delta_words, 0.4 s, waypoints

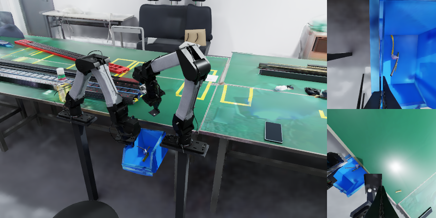R -40 603 1075, 11 95 30, 77 -27 58, 2. L -163 781 989, 23 93 28, 93 -13 -35, 3. Camera 689, 0 50 87, 100 0 0

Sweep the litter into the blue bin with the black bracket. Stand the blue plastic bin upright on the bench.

R right 2 up 1 tipright 1 close 2 L right 0 tipaway 0 close 3
